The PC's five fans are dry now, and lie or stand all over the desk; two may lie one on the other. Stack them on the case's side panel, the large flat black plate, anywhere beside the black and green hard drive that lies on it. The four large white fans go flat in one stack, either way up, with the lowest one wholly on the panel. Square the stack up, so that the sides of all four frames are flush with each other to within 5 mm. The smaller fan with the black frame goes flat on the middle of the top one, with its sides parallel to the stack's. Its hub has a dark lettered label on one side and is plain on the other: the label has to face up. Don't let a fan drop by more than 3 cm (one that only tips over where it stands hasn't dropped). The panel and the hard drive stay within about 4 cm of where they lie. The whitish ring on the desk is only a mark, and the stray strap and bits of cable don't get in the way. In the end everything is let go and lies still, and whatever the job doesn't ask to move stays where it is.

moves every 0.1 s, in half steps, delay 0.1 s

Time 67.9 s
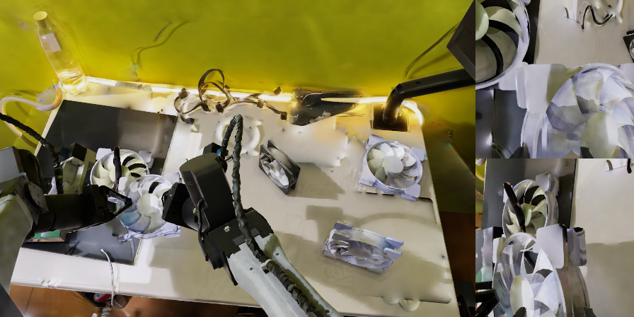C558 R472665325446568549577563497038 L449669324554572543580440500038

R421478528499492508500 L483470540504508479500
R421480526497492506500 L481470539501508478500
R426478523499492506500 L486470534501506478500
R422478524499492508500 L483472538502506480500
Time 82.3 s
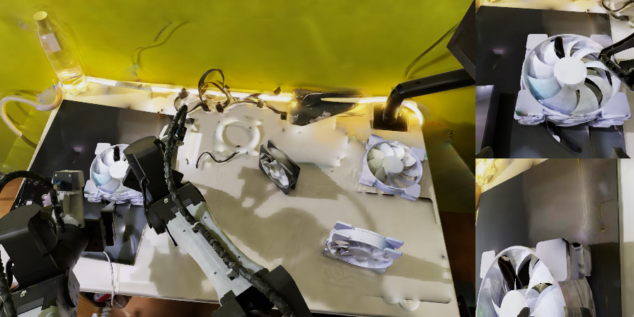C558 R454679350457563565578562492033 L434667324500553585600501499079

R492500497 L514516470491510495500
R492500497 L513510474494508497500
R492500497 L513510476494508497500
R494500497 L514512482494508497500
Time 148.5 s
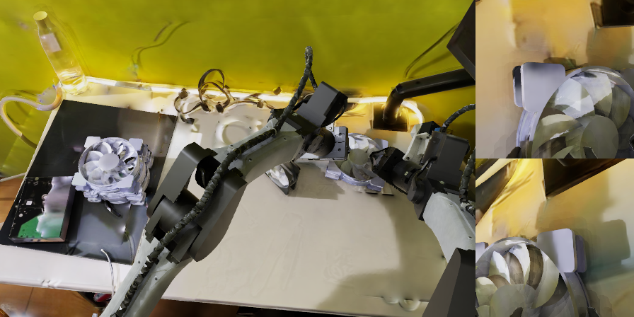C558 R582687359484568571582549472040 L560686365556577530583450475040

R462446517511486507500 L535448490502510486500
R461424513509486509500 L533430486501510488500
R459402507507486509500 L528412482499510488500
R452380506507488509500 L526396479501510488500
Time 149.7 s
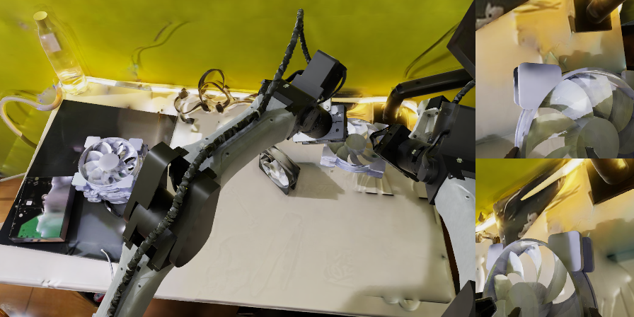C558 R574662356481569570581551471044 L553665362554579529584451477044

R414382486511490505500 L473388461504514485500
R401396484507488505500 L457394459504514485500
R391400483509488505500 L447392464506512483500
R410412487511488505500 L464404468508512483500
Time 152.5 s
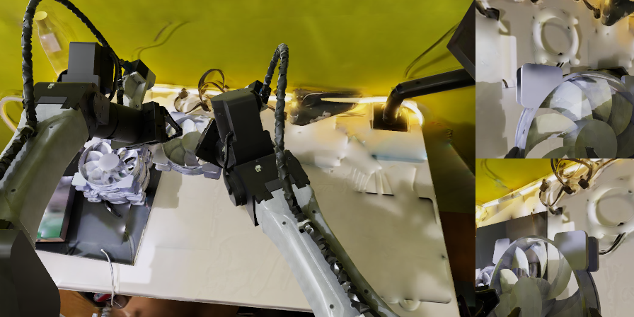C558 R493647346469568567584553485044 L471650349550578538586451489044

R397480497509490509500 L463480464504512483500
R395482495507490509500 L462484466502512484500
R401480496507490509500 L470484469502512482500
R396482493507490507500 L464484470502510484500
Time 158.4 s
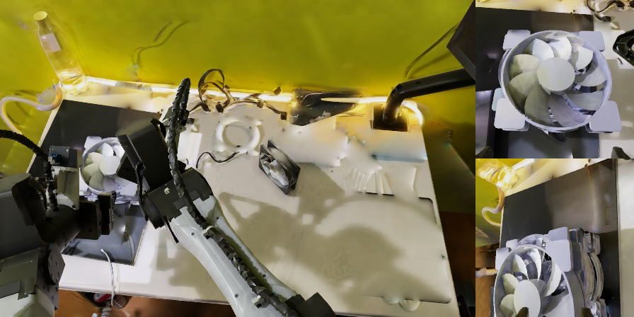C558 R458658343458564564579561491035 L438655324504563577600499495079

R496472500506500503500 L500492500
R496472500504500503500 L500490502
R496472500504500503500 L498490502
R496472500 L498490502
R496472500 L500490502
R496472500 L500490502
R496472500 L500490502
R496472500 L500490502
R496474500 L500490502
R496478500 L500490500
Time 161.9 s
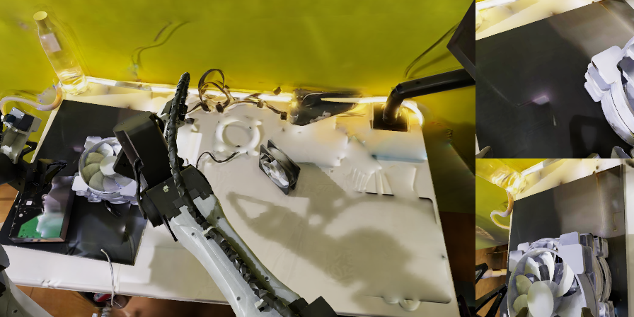C558 R457654344457562565578562492035 L406671354538563568586502449079

L524524499499502490500
L522520499499502490500
L524514497497502490500
L524508497497502492500
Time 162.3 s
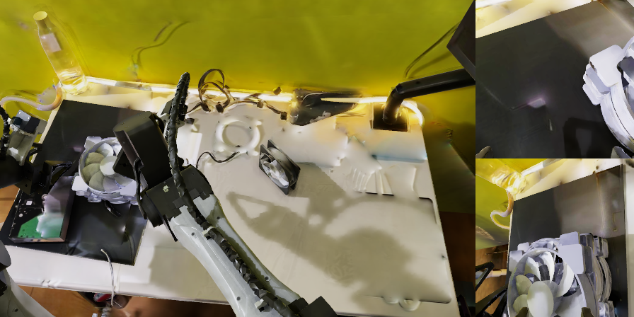C558 R457654344457562565578562492035 L408673355538563568586502450079

L524506497497502492500
L524504495497502492500
L521500493499500494500
L517498494
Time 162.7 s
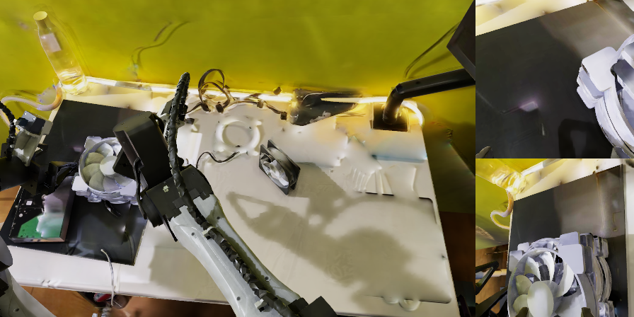C558 R457654344457562565578562492035 L410674355539563567586501449079

L515494494
L508484499
L508482499
L508484497
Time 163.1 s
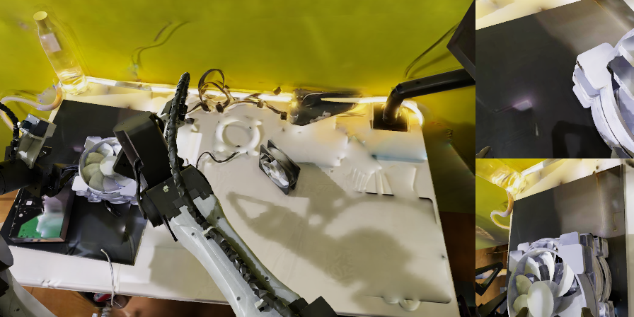C558 R457654344457562565578562492035 L411676355539563567586500450079

L508484497
L508484497
L508484497
L510484497
L508484497
L508484497
L508484497
L510484497
L508484497
L508486497
L510490497
L510492497
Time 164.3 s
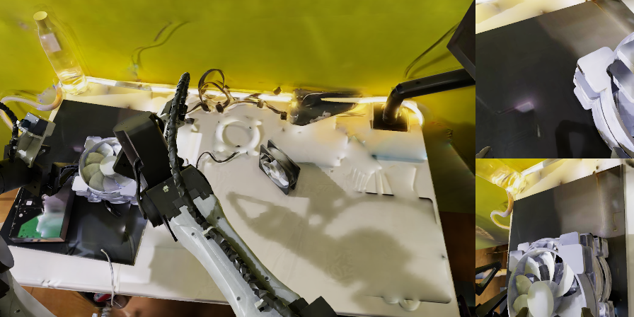C558 R457654344457562565578562492035 L411675355539562568586501450079

L510492497
L507492495
L507492495
L507492495
L507492495
L507492495
L507492495
L508494497
L506498497
L504500500
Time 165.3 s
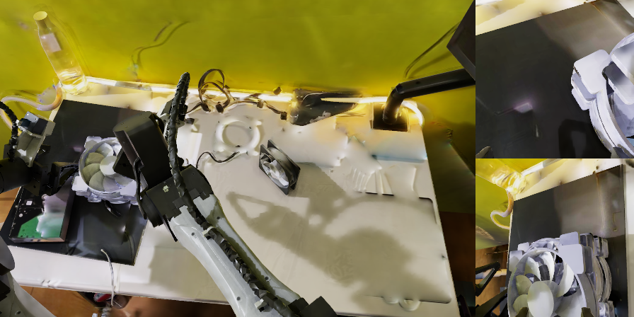C558 R457654344457562565578562492035 L411674355539562568586500450079

L506500499
L508500499
L510500499
L512500499
L514500498
L512500501
L510500501
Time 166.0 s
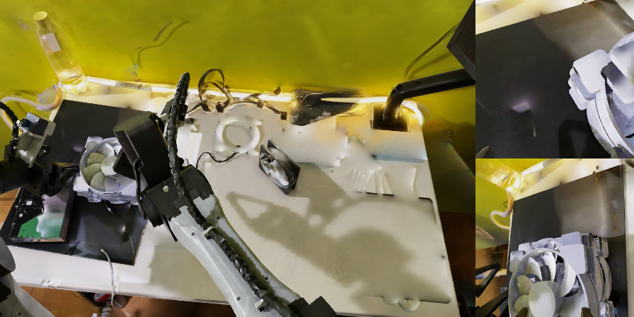C558 R457654344457562565578562492035 L412674354539562568586500450079

L506500501
L506500501
L506500501
L506500503
L506500501
L506500501
L506500501
L506500501
L506500503
L506500501
L504500501
hold
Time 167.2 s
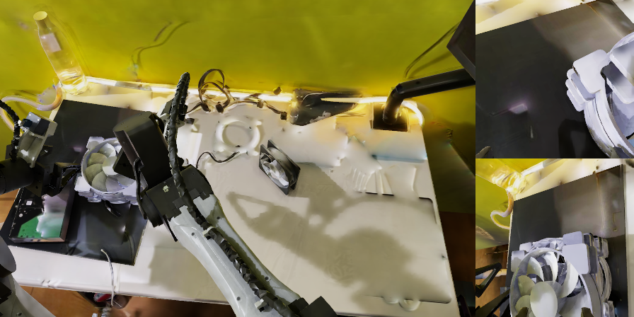C558 R457654344457562565578562492035 L413674354540562567586500450079

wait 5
L494504503
L484510504
L486520504
L486530504
L490536503
L490540501
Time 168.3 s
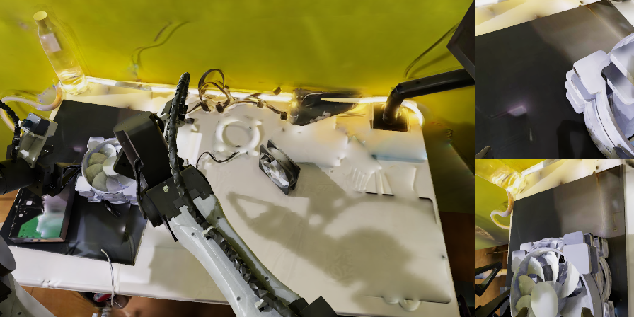C558 R457654344457562565578562492035 L413674355541561568586499449079

L494538499
L500536498
L500532500
L502528498
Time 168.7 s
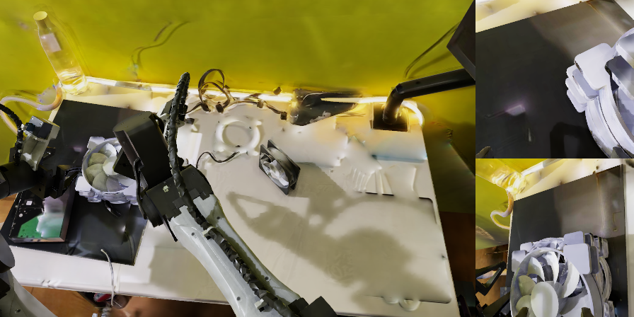C558 R457654344457562565578562492035 L413677355541561568586500449079

L504524498
L504524498
L502520500
L500520498494500499500
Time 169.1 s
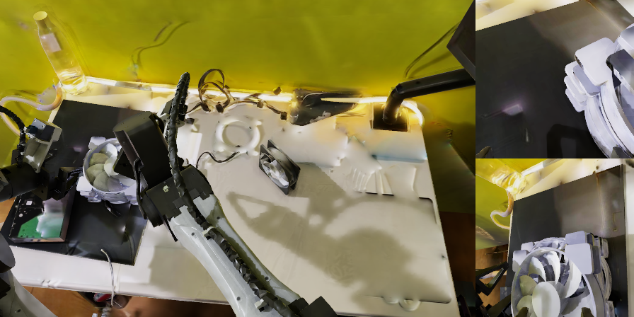C558 R457654344457562565578562492035 L414678354540560569586501449079

L500520498494500499500
L500518498494500499500
L500518498494500499500
L500518498494500499500
L500520498494500499500
L500518498494500499500
L500518498494500499500
L500518498494500499500
L500518498494500499500
L500518498494500499500
L500518498494500499500
L500514498
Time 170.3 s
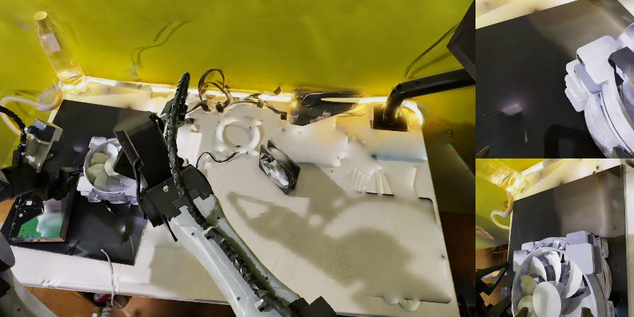C558 R457654344457562565578562492035 L414679354541561568586500449079

L498506500
L496500502
L494500503
L494498503
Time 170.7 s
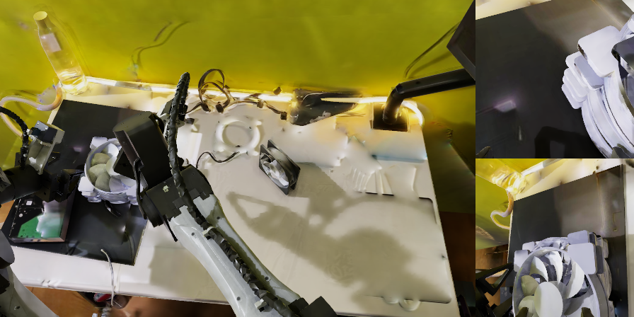C558 R457654344457562565578562492035 L414680354542562567586498449079

L494498503
L496498502
L494500503
L494498503
L494498503
L494498503
R506502499 L478490503
R512504501 L460480503
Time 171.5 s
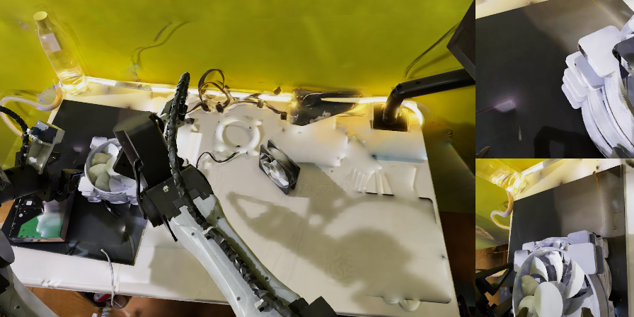C558 R457654344457562565578562492035 L414680354542562566586497449079

R516504500 L459454495
R518506500 L468430482
R516502498 L482418472
R514498500 L492400469
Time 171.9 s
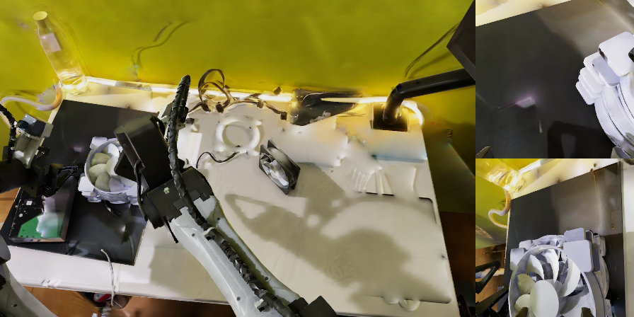C558 R458655343457563565578562492035 L410676354541563565586497449079

R512494503 L494384468506498501500
R512494503 L496384468508498501500
R510496501 L523410457506488499500
R510496501 L546434448506480497500
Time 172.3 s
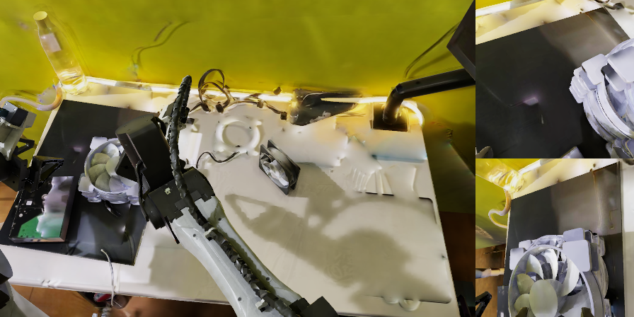C558 R458655343457563565578562492035 L408662351540563566586499449079

R510496501 L558454445504474498500
R510496501 L556468451504470500500
R510496501 L553476459504466503500
R510498501 L549484460504462503500
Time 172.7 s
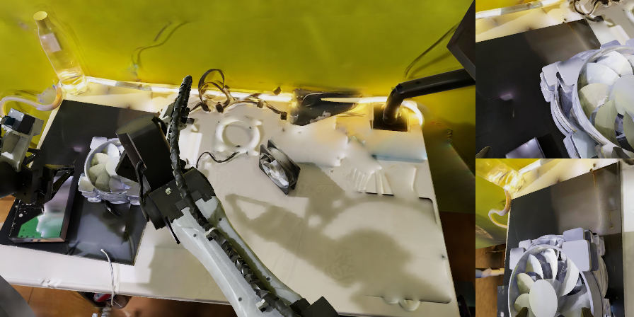C558 R458655343457563565578562492035 L420657341535563569590496457079

R506500501 L546482462504460503500
L540482465506458503500
L534484468506458503500
L516488480506464503500
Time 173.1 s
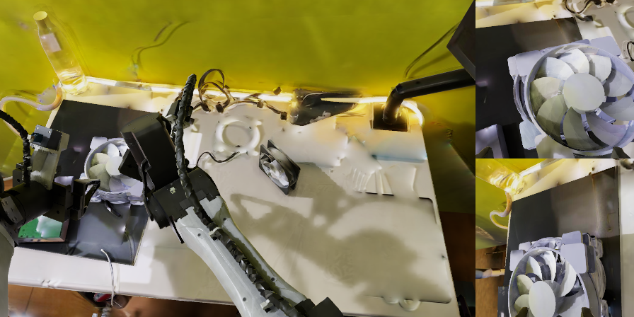C558 R459654344456562565578562493035 L432656332525563573595497470079

L506488485506466503500
L503490488506468503500
L506492485506472503500
L503488488506474503500
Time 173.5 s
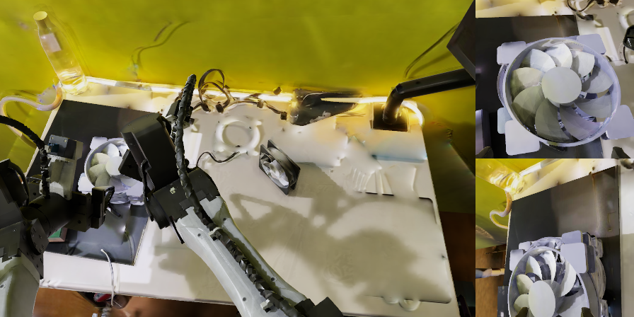C558 R459655343456562565578562493035 L437656328517564575598497480079

L497488490506474503500
L495492491506478501500
L495496491504480501500
L495496491504480501500
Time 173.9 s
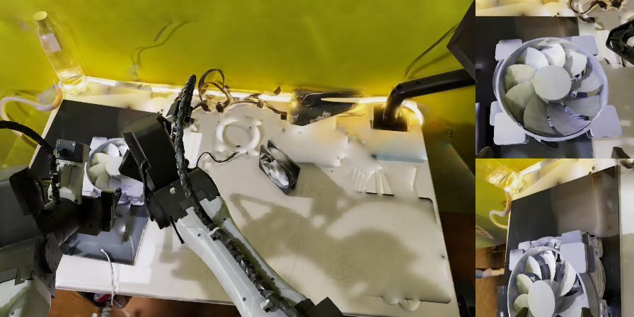C558 R459655343456562565578562493035 L440655326512563577599498486079

L499496490504482501500
L495496491506482501500
L489496493506484501500
L486496498504486501500
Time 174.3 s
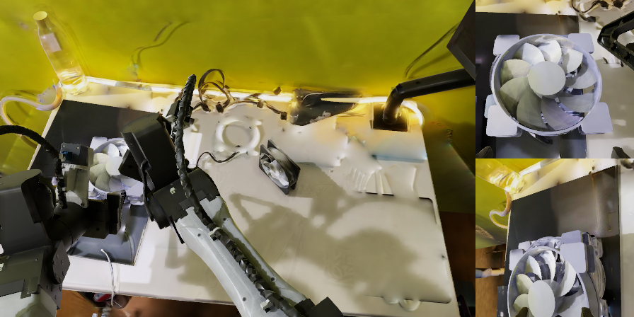C558 R459655343456562565578562493035 L442655324509563577600498490079

L486496500504490503500
L486494502506492503500
L486492502506492503500
L488492503506492503500
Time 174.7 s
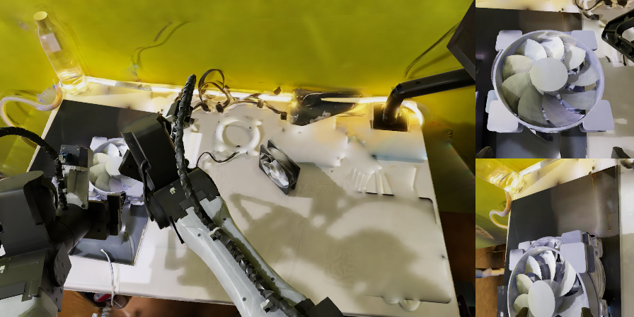C558 R459655343456562565578562493035 L442655324507564576600498492079

L488492503506492503500
L488492503508492503500
L486492504508492501500
L486490504508492501500
L488490503508492503500
L488490503508494503500
L486490504508494503500
L488490503508494503500
L490490503508494503500
L490490503508494501500
L488490503508494503500
L488490503508494503500
L488490503508494503500
L488490503508494503500
L488490503508494503500
L488490503508494503500
L488490503508494503500
L488490503508494503500
L488490503508494503500
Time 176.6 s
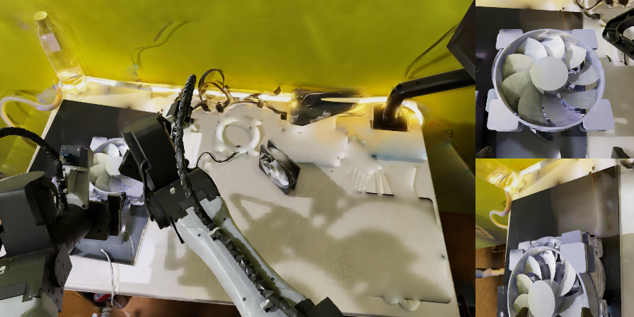C558 R459655343456562565578562493035 L442655323507564576600499493079

L491490505506494501500
L493492505504496501500
L495494505
L495494505
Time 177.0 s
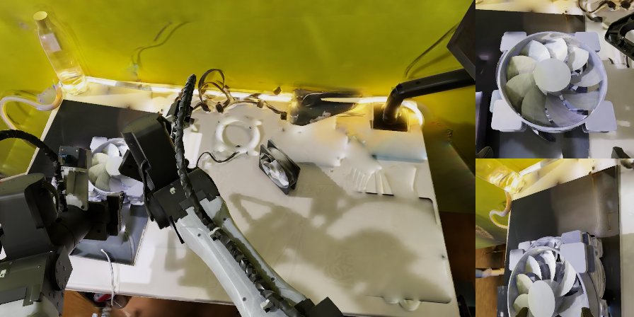C558 R459655343456562565578562493035 L441655323505563577600499494079

L495494505
R500516514 L495520505
R499532528 L495546507
R499546540 L495568507
R500562550 L493566511
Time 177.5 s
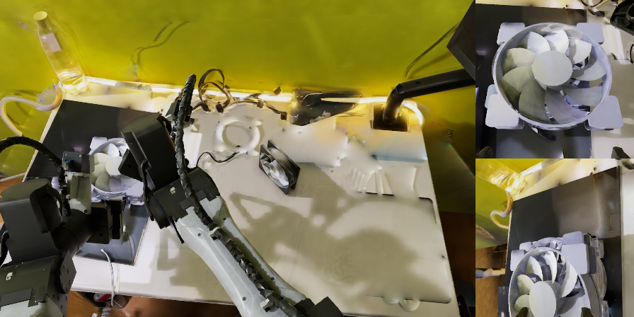C558 R459655344456561565578563493035 L441660323505564577600499494079

R503558540 L492532517508498501500
R501558524 L492522519510498503500
R498550514 L492516519512498503500
R495540511 L494512513510498503500
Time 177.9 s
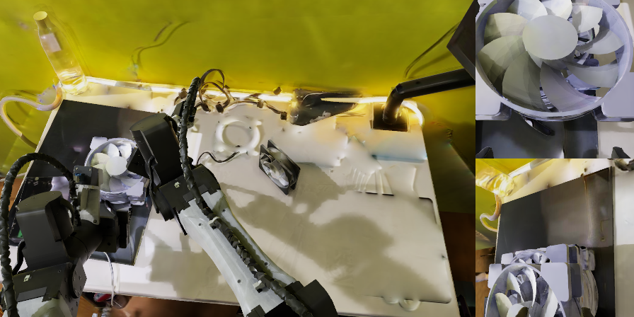C558 R460661349456562565578563493035 L441670323505565576600499494079

R497544506 L495502521508498501500
R499544504 L496486533508498501500
R499540504 L496486531506498501500
R500542504 L495476529508498501500
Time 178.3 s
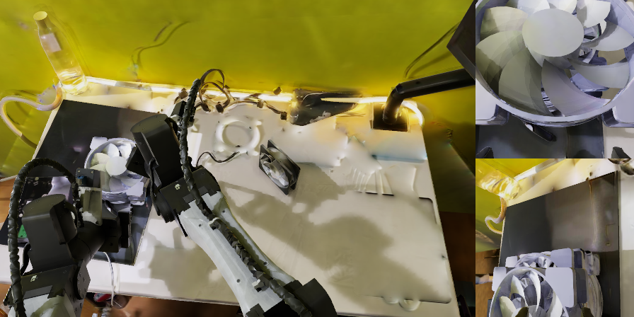C558 R459661350455560566577564494035 L441673324505565576600499495079

R500544502496500497500 L494464531510498503500
R500544502495500495500 L494460533510498503500
R500544502495500495500 L496466531508498501500
R500540502495500495500 L497474529506498501500
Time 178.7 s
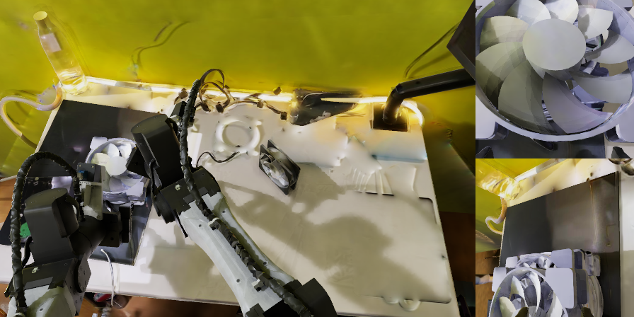C558 R459661350455560567577564494035 L441672326505564577600499495079

R500540502494500497500 L497478529506498501500
R502540504494500497500 L497478529506498501500
R500540502494500497500 L495476525508498501500
R500540502494500497500 L495474523508498501500
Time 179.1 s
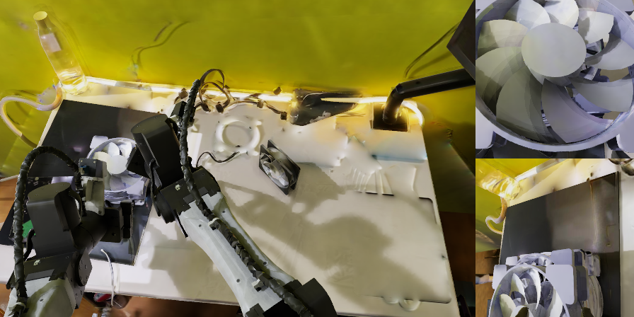C558 R459661350455560567577564495035 L441672328505565576600499495079

R500540502494500497500 L496474521508500501500
R500540502494500497500 L496476519508500501500
R500540502494500497500 L496476519508500501500
R500536502496500497500 L496476517508500501500
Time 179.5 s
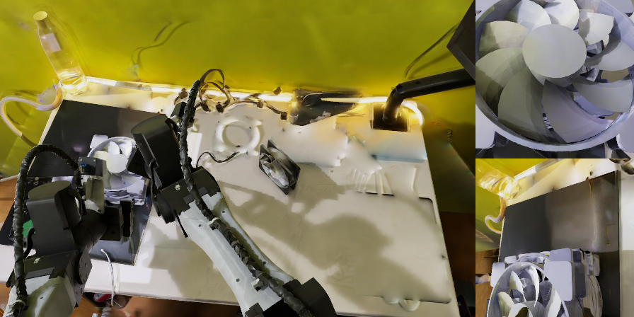C558 R459663350455560566577563494035 L441672328504565576600499495079

R502522502 L496476517508500501500
R502504502 L496476517508500501500
R502496502 L496476519508500501500
R502496504 L496476519508500501500
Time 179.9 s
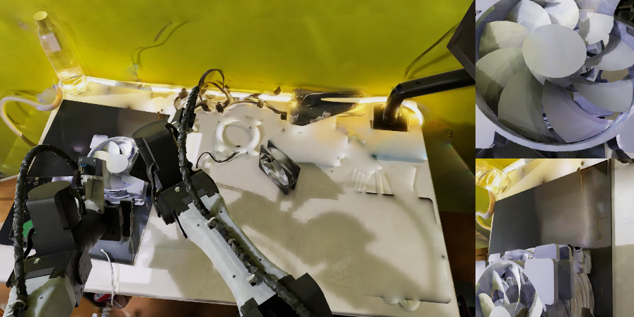C558 R459667350456562565578562493035 L441672329504565576600499495079

R500496502 L498480516508500501500
R500496502 L497484512506500501500
R502496504 L497486510
R502496502 L497488510
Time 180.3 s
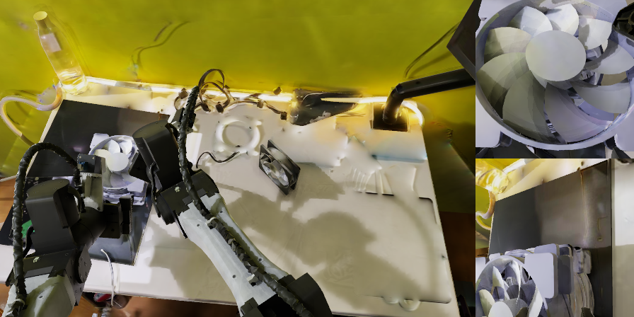C558 R459667350456562565578562493035 L441670330504563577600499495079

R500496502 L499488510
R502496504 L497488510
R500496502 L497488510
R500496502 L497488508
R502496502 L497488510
R502496504 L499488508
R502496502 L499488508
R500496502 L497488508
R502496502 L497488508
R502496502 L497488508
R500496502 L499488508
R496494502 L499488510
R490492503 L499488512
R490492503 L497488512
R492492503 L498488516
R499492504 L499488522
R499490504 L501488522
R498490502 L500488518
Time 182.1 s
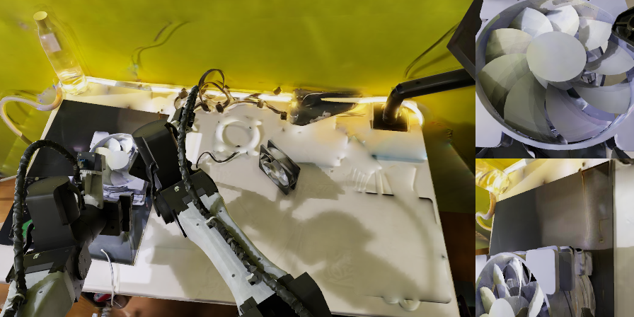C558 R459667350456562565578562493035 L441670331504563577600499495079

R498492502 L499488512
R498494500 L497490510
R498494500 L497490508
R498494500 L499492508
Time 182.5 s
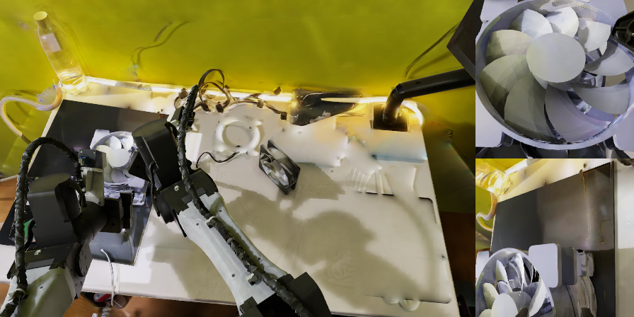C558 R459667350456562565578563493035 L441670332504563578600499495079

R500494502 L499492506
R500494502 L499494506
R500494502 L499494504
R500496502 L499494504
R500496502 L499494504
L499494504
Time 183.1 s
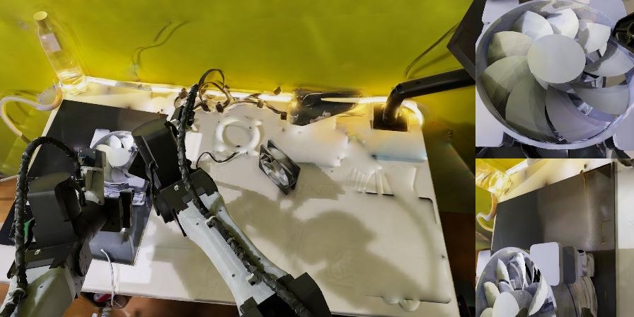C558 R459666350456562565578563493035 L441669332504563578600500495079

L499494504
L499494504
L499496504
hold
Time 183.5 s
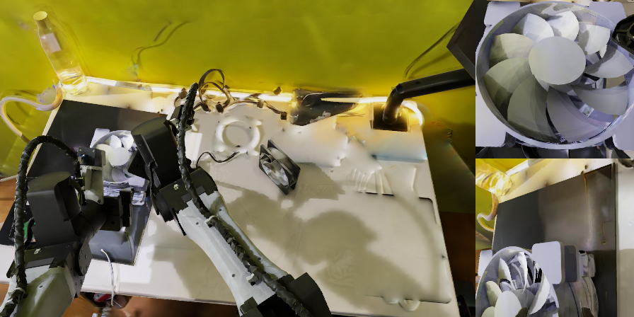C558 R459666351456562565578562493035 L441669333504562578600500495079

hold
hold
hold
R496498499 L494486483502500500500
R494498499 L486470465504500500500
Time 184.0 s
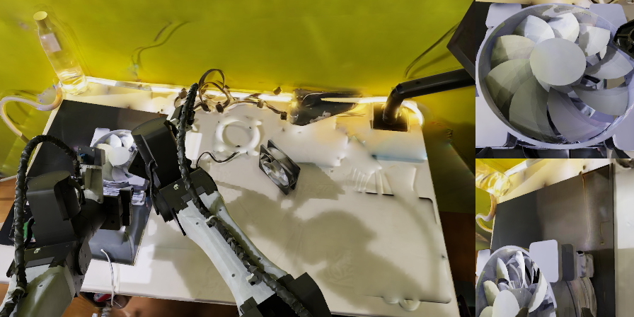C558 R459666351457562565578562493035 L441668333504562579600500495079

R486498500 L484458450506500499500
R480498498 L487464443
R475502497 L497480446498508498500
R481504492 L505502459492510497500
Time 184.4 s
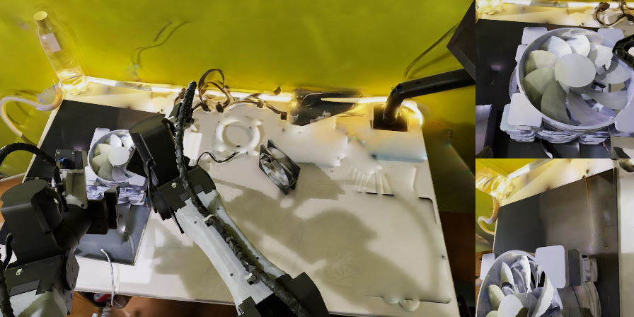C558 R458665352457561566578562493035 L436659328500555584600501499079

R483506492 L508508463491510495500
R485504494 L510506467491510495500
R483504494 L506498469496508497500
R483504494 L507494473498508498500
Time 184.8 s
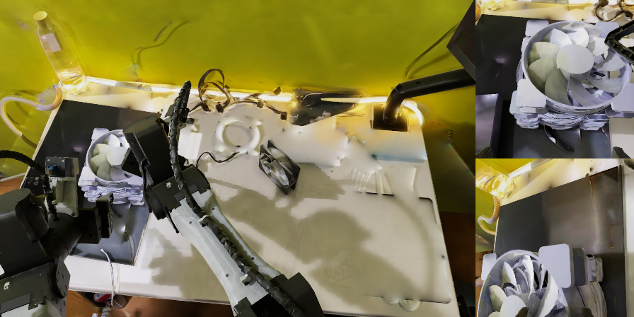C558 R456666352457561566578562493035 L435658324501556583600500498079

R483504492 L507496475498508498500
R483504492 L507498475496508499500
R483504492 L507498477496508499500
R483504490 L509498477498508498500
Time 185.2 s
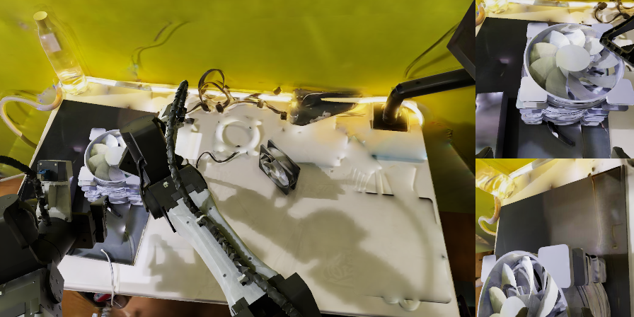C558 R455665352457561566578562493035 L434656322502555583600500498079

R485504492 L510502481498506496500
R487504492 L512506484496506497500
R489504491 L513508490496506497500
R489504491 L511508491496506499500
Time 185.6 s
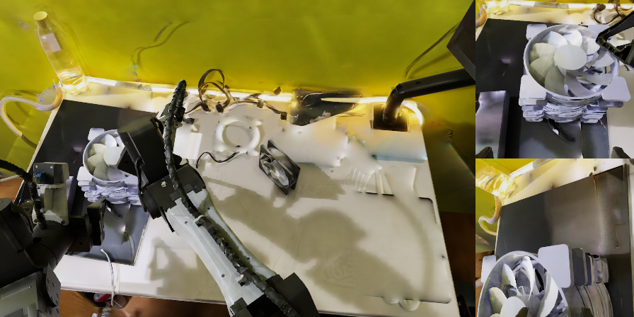C558 R455665352458561566578562493035 L434654320502555584600500498079

R489504491 L509506493496506499500
R489504491 L509506493498506498500
R489504491 L511506493498506498500
R489504491 L511506491498506498500
